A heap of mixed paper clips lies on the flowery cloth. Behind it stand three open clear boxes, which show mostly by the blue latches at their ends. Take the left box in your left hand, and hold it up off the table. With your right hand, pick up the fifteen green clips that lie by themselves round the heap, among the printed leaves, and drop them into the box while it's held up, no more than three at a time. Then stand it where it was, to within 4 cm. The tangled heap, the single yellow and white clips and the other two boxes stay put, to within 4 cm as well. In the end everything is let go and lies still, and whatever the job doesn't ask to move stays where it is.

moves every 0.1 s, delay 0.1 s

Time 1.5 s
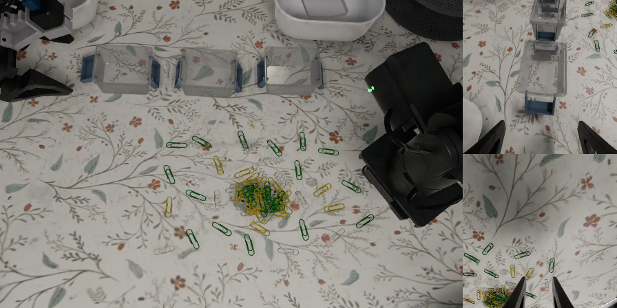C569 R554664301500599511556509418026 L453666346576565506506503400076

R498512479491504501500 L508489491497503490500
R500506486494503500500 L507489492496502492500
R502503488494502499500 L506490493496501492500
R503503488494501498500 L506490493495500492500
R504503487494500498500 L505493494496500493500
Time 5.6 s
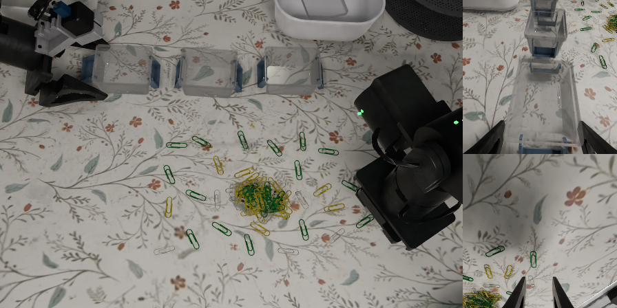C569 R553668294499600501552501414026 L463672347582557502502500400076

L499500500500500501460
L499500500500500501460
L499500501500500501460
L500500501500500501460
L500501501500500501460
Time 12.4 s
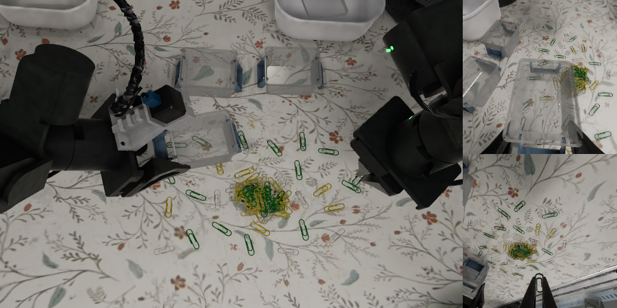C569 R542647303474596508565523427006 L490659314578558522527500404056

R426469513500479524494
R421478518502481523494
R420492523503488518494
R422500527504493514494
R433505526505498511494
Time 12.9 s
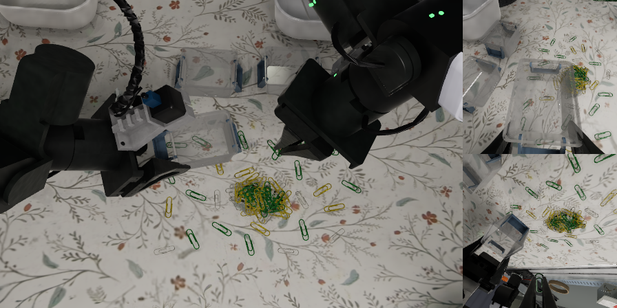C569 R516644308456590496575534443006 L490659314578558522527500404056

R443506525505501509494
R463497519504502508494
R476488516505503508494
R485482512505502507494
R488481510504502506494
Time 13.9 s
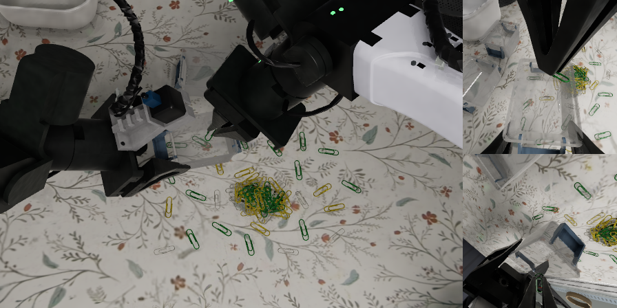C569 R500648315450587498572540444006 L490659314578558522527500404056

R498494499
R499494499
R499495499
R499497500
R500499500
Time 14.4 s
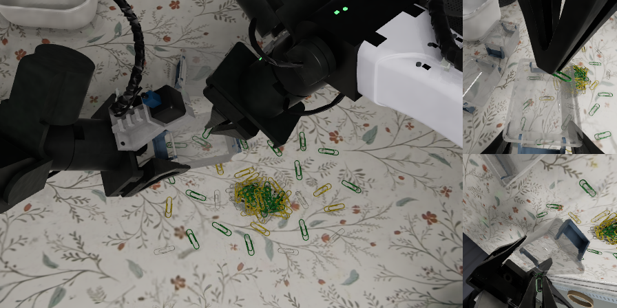C569 R499647315448586499571542444006 L490659314578558522527500404056

hold
hold
R500500500500500499520
R500499500500500499520
R515498498504489496515
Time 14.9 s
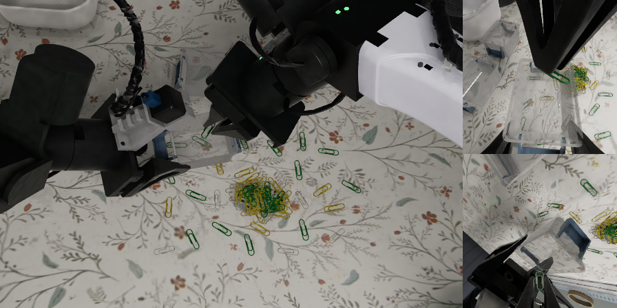C569 R499646315448585499571543444017 L490659314578558522527500404056

R532499494508478493500
R549502491513463488500
R560503489517452484500
R564509488519444481500
R566514486521439479500
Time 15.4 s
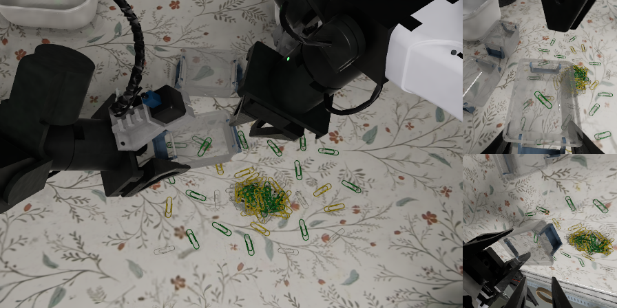C569 R510644314455589496587543477025 L490659314578558522527500404056

R567520486521438478500
R569527486521437477500
R568535486520437475500
R566538490520437475500
R558542494517445478500
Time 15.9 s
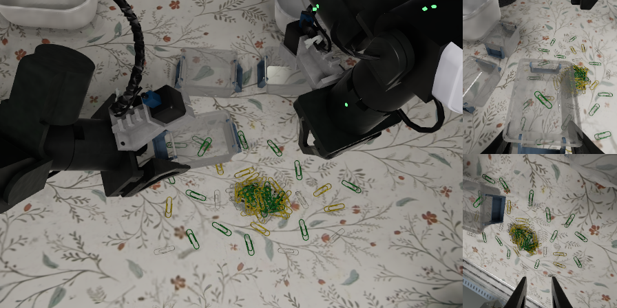C569 R531651309478598500584519551025 L490659314578558522527500404056

R551543499515453482500
R537541502510469487500
R526538504506481490500
R516535502500489492500
R513536498495494492500
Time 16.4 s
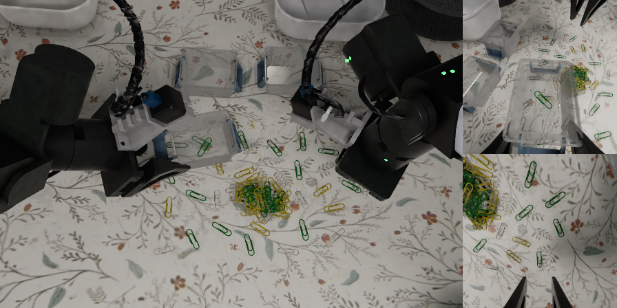C569 R545664308491599508555498584025 L490659314578558522527500404056

R513534494492497492500
R514531490491498492500
R514527488492499492500
R514527487491499492500
R514524486492500492500
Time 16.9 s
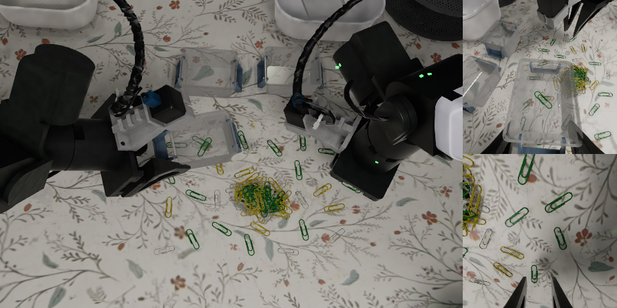C569 R545671309493600505552499586025 L490659314578558522527500404056

R514519487493500493500
R514514487494500493500
R513513488494500494500
R513513487494500494500
R513513487494500494500
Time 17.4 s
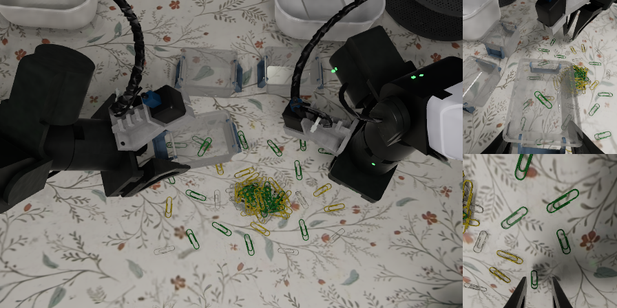C569 R546673308494600503552500586025 L490659314578558522527500404056

R512512489494500494500
R509508492496500496500
R506503495497500497500
R504501495
R503501496
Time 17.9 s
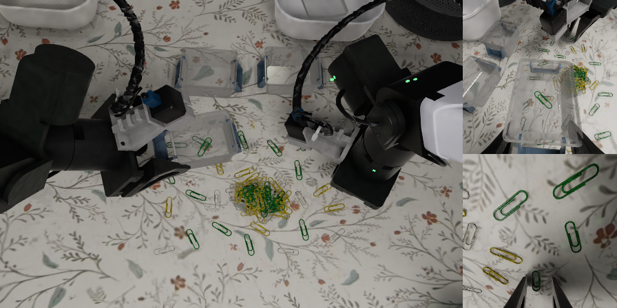C569 R548676307498600500552501586025 L490659314578558522527500404056

R503501496
R503501496
R503501495
R503501496
R503501495
R503501495
R502501497
R501500498
R501501498
R501500498
R501500498
R501501498
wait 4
R500501498499500500475
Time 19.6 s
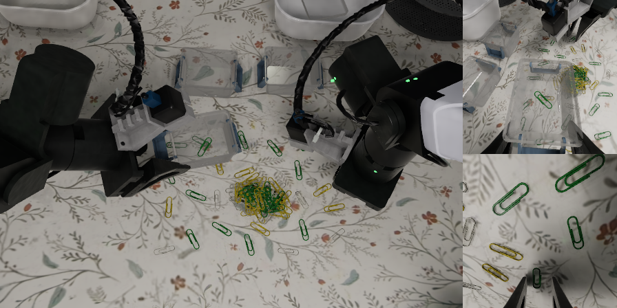C569 R549676306499600499551501586025 L490659314578558522527500404056

R500502498499500500475
R499502498499500500491
R499502499500500501494
R496477499499503505494
R494452500498506510494
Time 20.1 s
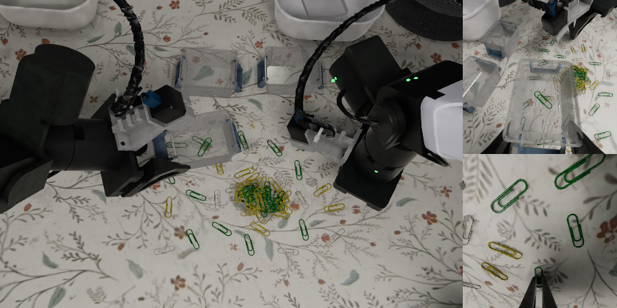C569 R549676305500600498552502586006 L490659314578558522527500404056

R482426504498512518494
R466407512501516527494
R448409511500519532494
R437418505496520533494
R421439504493521534494
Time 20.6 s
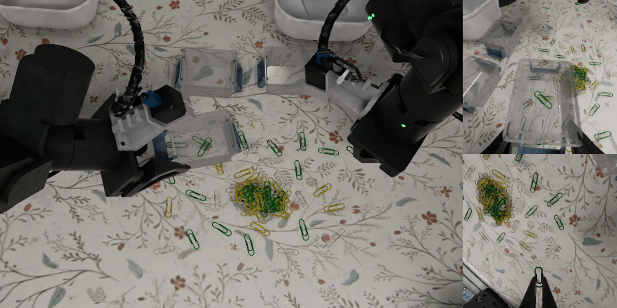C569 R543651309480598496563516576006 L490659314578558522527500404056

R408452508493522535494
R404478512495516527494
R403493520500512520494
R414502525504508516494
R425504527507507515494
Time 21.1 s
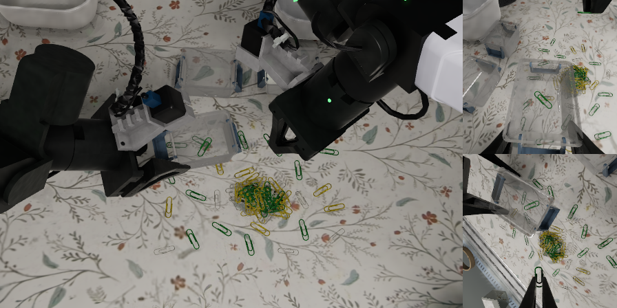C569 R515646308459591489570539560006 L490659314578558522527500404056

R448493526509506514494
R463482524510504514494
R472475521511502514494
R475474518511501513494 L501497501
R476475516510500512494 L501498501
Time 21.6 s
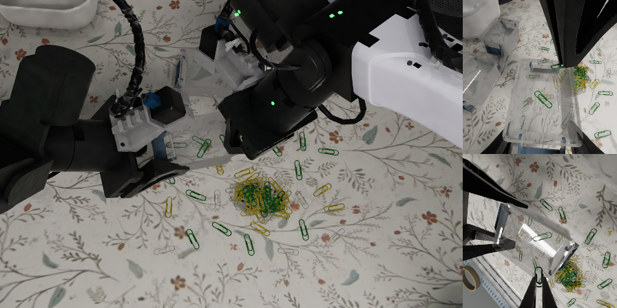C569 R505652310457590490572541556006 L490660314578559522527500404056

R478476515509500511494 L501498501
R480477513508499510494 L501498501
R485482509507499509494 L501498501
R491488505504499506494 L501498501
R495492502503500504494 L501498501
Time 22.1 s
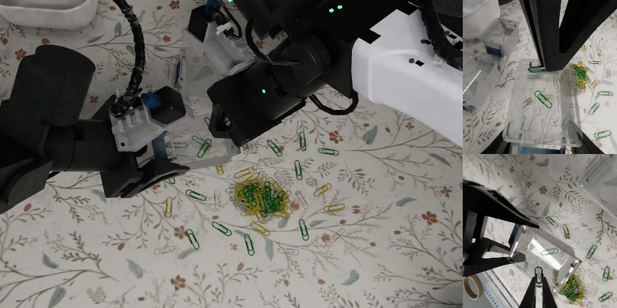C569 R500648314451587496570542558006 L490660314578559522527500404056

R498495500
R500497499
hold
R502503498
R502504498
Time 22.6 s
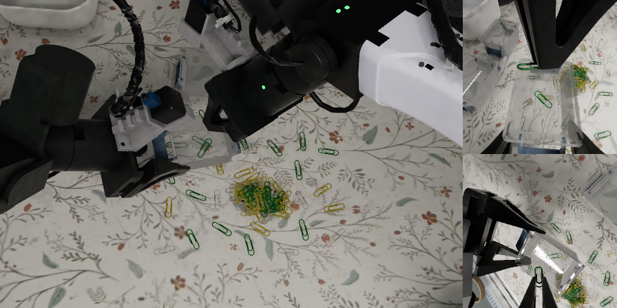C569 R499645315448585498568543559006 L490660314578559522527500404056

R502504498
R502504498
R502503499
R501502500
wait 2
R501500500499500499520
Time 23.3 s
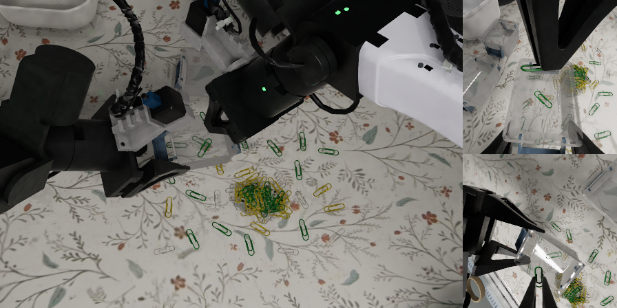C569 R499646314448585498568543559006 L490660314578559522527500404056

R501499500499500499520
R522499507501510494515
R543499515503521488500
R564510522506534481500
R576521529509543476500
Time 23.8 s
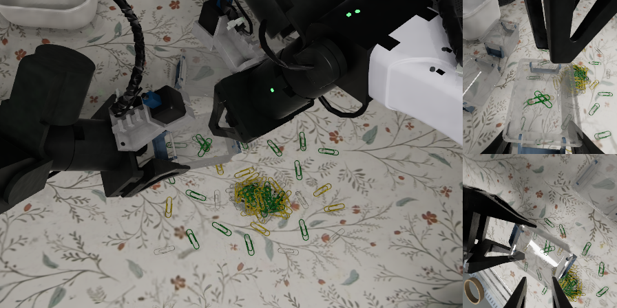C569 R504646315452588503575539553025 L490659314578559522527500404056

R572539529509547474500
R564550532510548473500
R546549529510536480500
R532544527509524487500
R521539520505513491500
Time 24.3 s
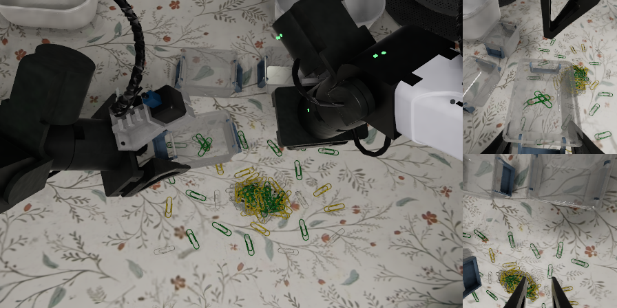C569 R527662321485596523598513512025 L491659314578558522527500404056

R514534515501508492500
R509526511500505493500
R509521507499503493500
R510519504498503493500
R511520502497503493500
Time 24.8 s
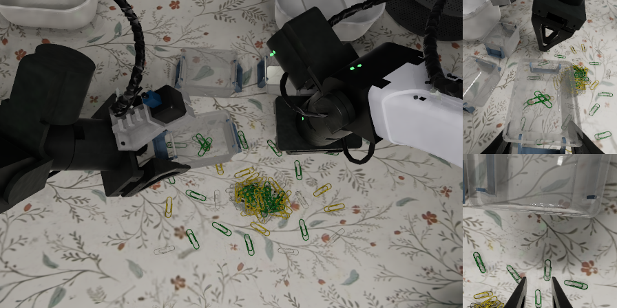C569 R529672323492597523600507505025 L491659314578558522527500404056

R511517502498503493500
R510512503499502494500
R509508504500502495500
R509507504500502495500
R509507504500502495500
R509507504500502495500
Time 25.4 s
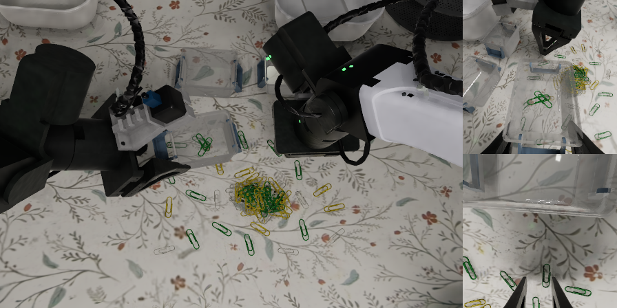C569 R530675323494598520600505505025 L491659314578558522527500404056

R508506503500502496500
R505503503501501497500
R504502502
R503502501
R502502500
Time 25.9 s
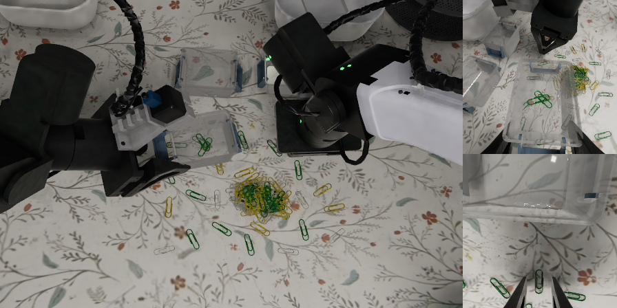C569 R531676324497598521600502504025 L491659314578558522527500404056

R502502499
R501502499
R501502499
R501502499
R501502499
R501502499
R501502499
R501502499
R501502499
R501503499499500500475
R502504499499500499475
R501504497498500499490
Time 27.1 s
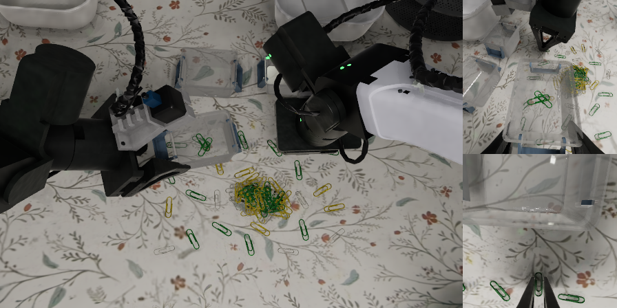C569 R532676325497597523600502503008 L491659314578558522527500404056

R501503497498500500494
R498478496496499505494
R496454496494499511494
R486429493490497520494
R472408491490495529494
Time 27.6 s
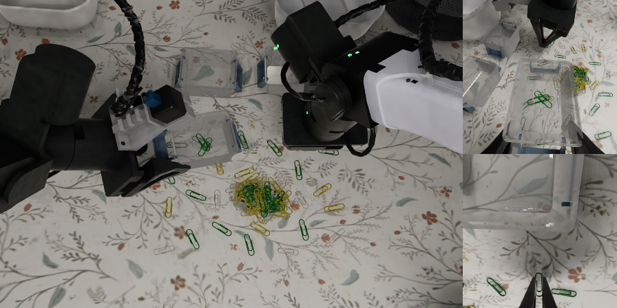C569 R533672325496598518600504500006 L491659314578558522527500404056

R454405481489493534494
R442414470486491536494
R431444461484491532494
R421466457484492530494
R427490461488494522494
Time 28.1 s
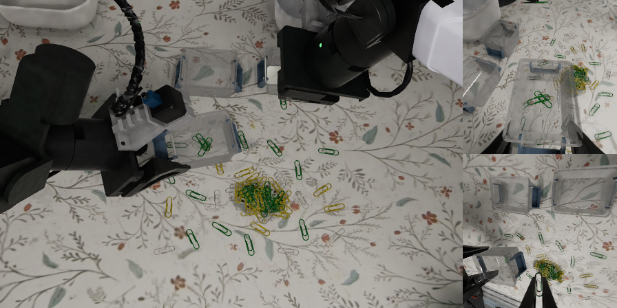C569 R518646324463592508593537501006 L491659314578558522527500404056

R437504471492497516494
R459502485497499512494
R475495492499500509494
R484487497500500509494
R487485497501499508494
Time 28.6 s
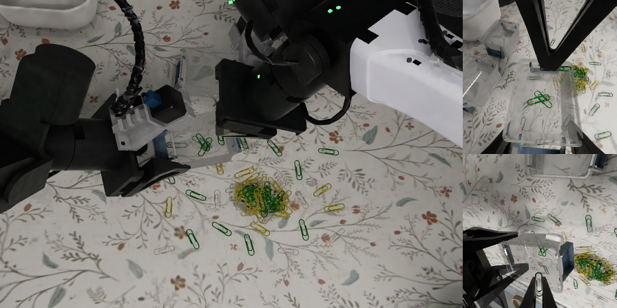C569 R502650315454589498589546500006 L491659314578558522527500404056

R489485495501498508494
R489485495501497507494
R492487495500498506494
R494488496501498505494
R496489497501498504494
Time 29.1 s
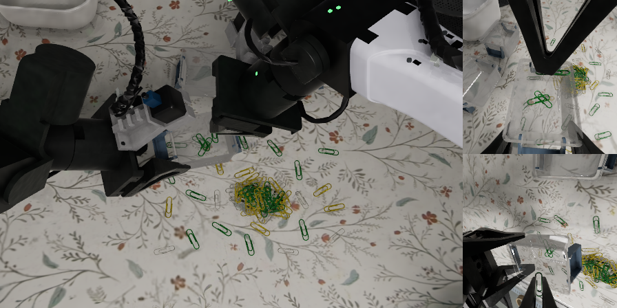C569 R500649315450587497587550499006 L491659314578558522527500404056

R497491498502499503494
R498494498
R499498499
hold
R502502500
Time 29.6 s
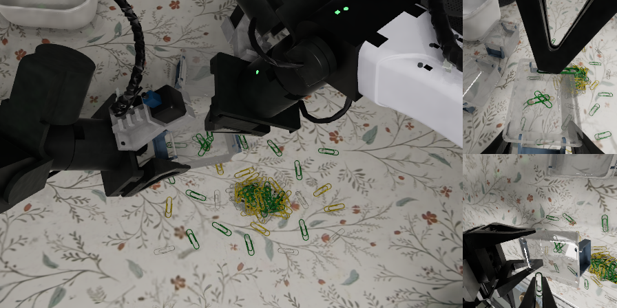C569 R499646315448585498585552501006 L491659314578558522527500404056

R502502501
R501502500
R501502500
R501502500
R501502501
R501501501
hold
R501500501500500499520
R501499501500500499520
R521499487502498492515
R541499473504496485500
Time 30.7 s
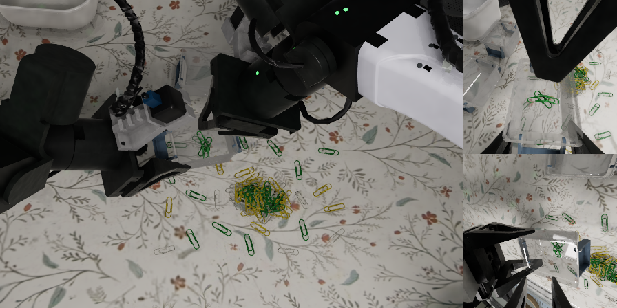C569 R499646315448585498585552501024 L491659314578558522527500404056

R561509459507492476500
R571518453509490470500
R568538457510489466500
R565552464510489465500
R549555478508492473500
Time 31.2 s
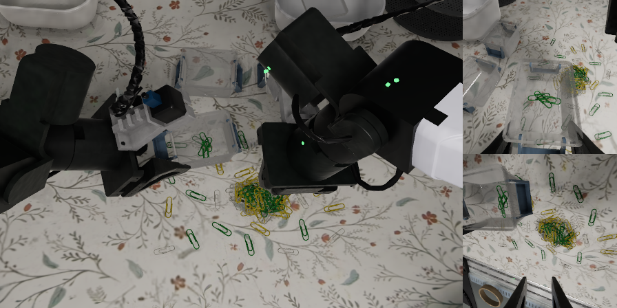C569 R521655295477597502596523514025 L491659314578558522527500404056

R534549491506495483500
R517537502504498490500
R508530505502498493500
R504524505500498493500
R506522502498498493500
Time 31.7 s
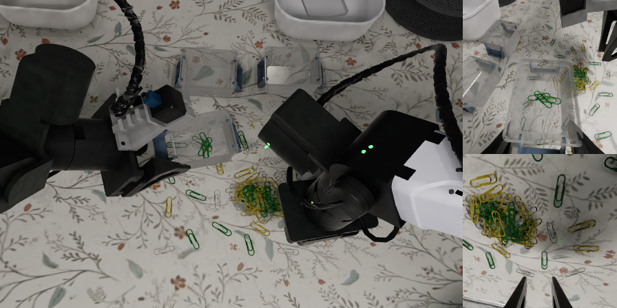C569 R529670292491600502598509517025 L491659314578558522527500404056

R507519500498499493500
R508519498497499493500
R509515498497499493500
R508510498498499494500
R507506499499499495500
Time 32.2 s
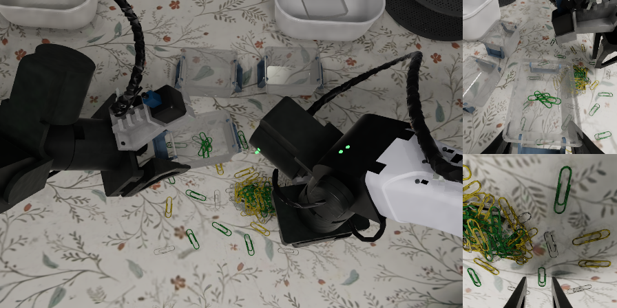C569 R529675292494600500598506517025 L491659314578558522527500404056

R507505499499499495500
R508505499499499495500
R508505498499499495500
R507504498499499496500
R506503498499499497500
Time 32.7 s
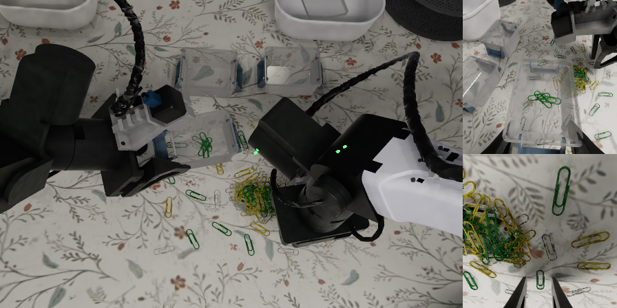C569 R530676292496600500598504518025 L491659314578558522527500404056

R505502498499499497500
R504502497
R504501497
R504501498
R504501498
R503501498
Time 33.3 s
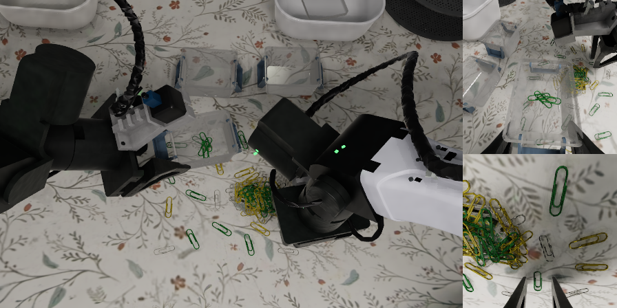C569 R531676292497600500598503519025 L491659314578558522527500404056

R503501498
R502501498
R502501498
R502501498
R502501498
R502501498
R501501498
R501501498
R501501498
R501501498
R501501498
R501501498
R501502498499501500475
R501503498499501500475
R501502498499500500491
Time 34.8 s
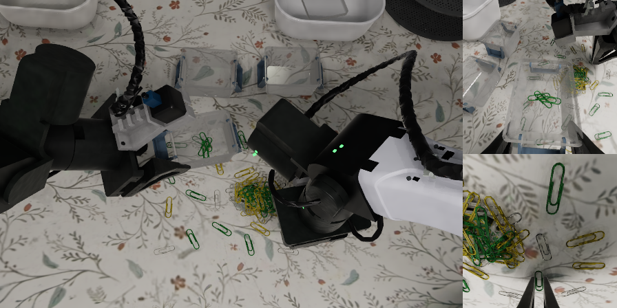C569 R531676292499600500598501519007 L491659314578558522527500404056

R500502499499500500494
R498481500499500505494
R497460501499500509494
R489437505500500517494
R475419515503500527494
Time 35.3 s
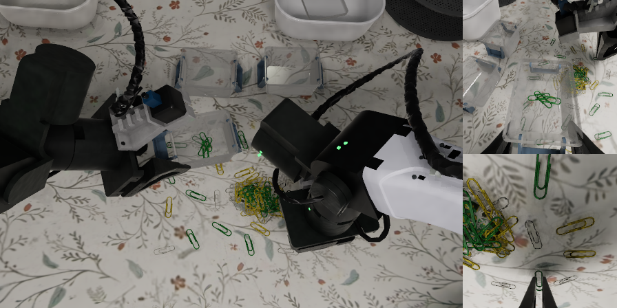C569 R534673290501600496598500519006 L491659314578558522527500404056

R462416522503500532494
R457422522501498532494
R446437527500497532494
R437447533500497533494
R431470538500497530494
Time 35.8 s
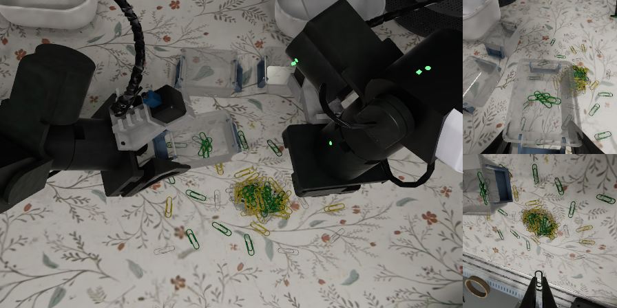C569 R523647299472596498595528516006 L491659314578558522527500404056

R429483542502498527494
R435493541505498523494
R441495539507499519494
R455487530509500517494
R465478522509500516494
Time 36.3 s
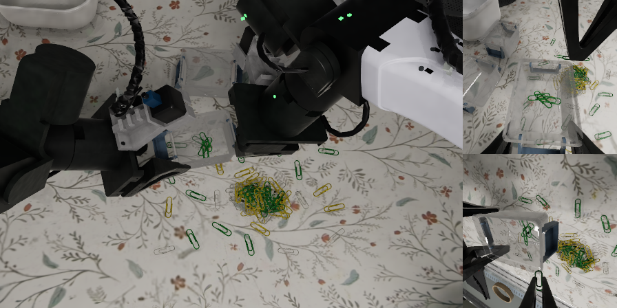C569 R507652310460591491590541514006 L490660314578559522527500404056

R473473517509500515494 L501498501
R476474515508499514494 L501498501
R477474513507499514494 L502498500
R478474513507499513494 L501499500
R481477512507499512494 L501499500
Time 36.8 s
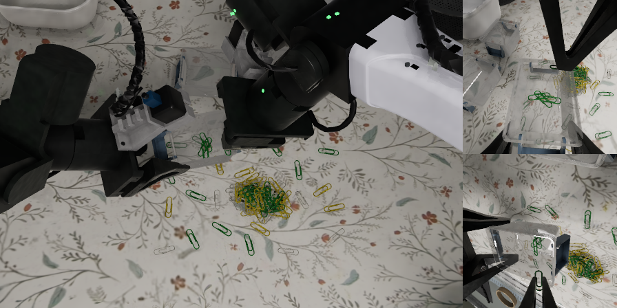C569 R502651312455589494588545515006 L490659314578559522527500404056

R486482509506499509494 L500500500
R492488505504500506494
R496490503503500503494
R498492501502500502494
R500496501
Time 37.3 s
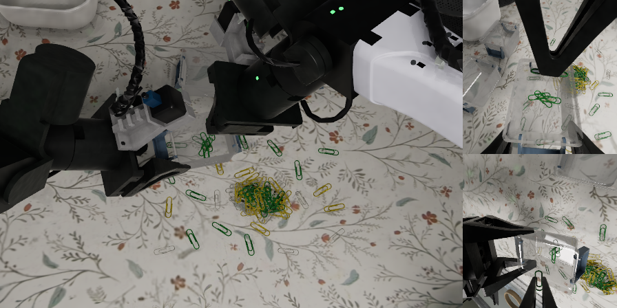C569 R499647315449586497584551517006 L491659314578558522527500404056

hold
hold
hold
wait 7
R501500499500500499520
R501499499500500499520
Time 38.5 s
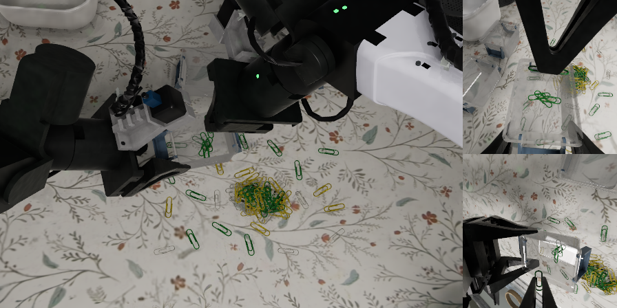C569 R499646315448585498584552518008 L491659314578558522527500404056

R517498501504490495515
R533498504508480491500
R548500506514466485500 L495500499
R559505507518456481500 L490500499
R563516504519449477500 L480500499
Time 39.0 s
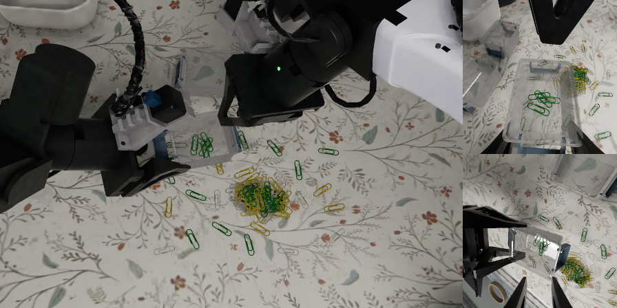C569 R507644317454588497582544537025 L490659314578558522527500404056

R565524502519445474500 L471501498
R563532502519443473500 L466503494
R562538502519443472500 L465507489498502501490
R557545501517448474500 L465509486497503501490
R550544506517453478500 L465508485497504501490
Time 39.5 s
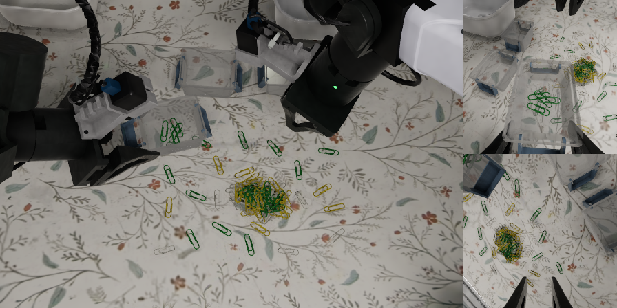C569 R527654319480598499548511587025 L480657317578556526530502405056

R535539509513468485500 L471508484497504501490
R523535510509480490500 L477508483496505501490
R514532507503489492500 L485508482496505501490
R511533501497494492500 L489507484496504501490
R511532496494497492500 L494505486496503500490
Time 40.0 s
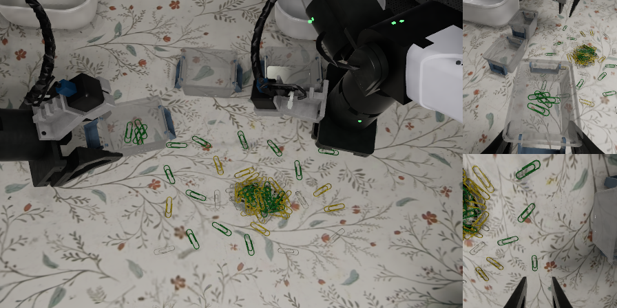C569 R537666321492599508517494598025 L469658316578558525529503404056

R512531492492499492500 L496504488497502500490
R513528490492499492500 L497503489497502499490
R513527489492500492500 L498503490497501499490
R513523489493500493500 L498504490496501500490
R512519489494500493500 L498504490496501500490
